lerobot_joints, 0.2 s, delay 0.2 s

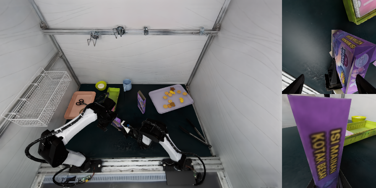R joints 56 132 39 86 -1 0, 263 98 46, 54 83 -13, 84 -54 -1, 26. L joints -32 85 68 -64 -1 -87, 246 159 145, 14 -7 -99, 82 -55 16, 88. Camera -125 -41 927, 63 -2 -78, -2 -100 1
{"right_j1.pos": 56.2, "right_j2.pos": 131.9, "right_j3.pos": 38.5, "right_j4.pos": 86.0, "right_j5.pos": -0.6, "right_j6.pos": -0.2, "right_grip.pos": 28, "left_j1.pos": -32.2, "left_j2.pos": 84.7, "left_j3.pos": 68.5, "left_j4.pos": -64.4, "left_j5.pos": -1.1, "left_j6.pos": -87.5, "left_grip.pos": 94}

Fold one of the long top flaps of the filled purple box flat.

{"right_j1.pos": 56.2, "right_j2.pos": 131.9, "right_j3.pos": 38.5, "right_j4.pos": 86.0, "right_j5.pos": -0.6, "right_j6.pos": -0.2, "right_grip.pos": 22, "left_j1.pos": -31.9, "left_j2.pos": 85.7, "left_j3.pos": 75.1, "left_j4.pos": -72.6, "left_j5.pos": -0.9, "left_j6.pos": -87.1, "left_grip.pos": 94}
